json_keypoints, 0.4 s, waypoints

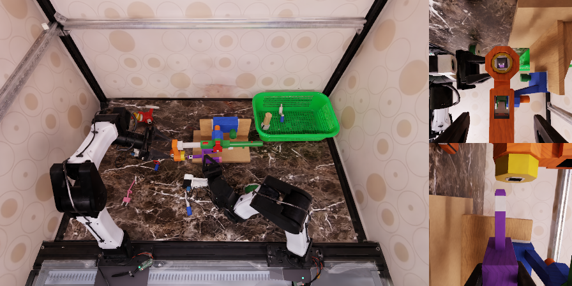R 327 14 119, 95 31 -9, 7 6 100, 28. L 343 167 190, 3 -87 -48, 100 2 2, 64. Camera -89 -15 912, 53 0 -85, 0 -100 0
{"right": {"points": [213.5, -23.1, 129.4, 325.4, 12.6, 95.4, 328.8, 15.3, 143.0]}, "left": {"points": [339.4, 272.4, 248.1, 384.9, 168.3, 190.8, 300.7, 166.6, 189.0]}}

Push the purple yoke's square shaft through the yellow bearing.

{"right": {"points": [213.4, -17.0, 132.9, 327.5, 18.4, 118.2, 328.3, 18.7, 138.2]}, "left": {"points": [339.5, 272.3, 248.1, 384.9, 168.2, 190.8, 300.6, 166.6, 189.1]}}
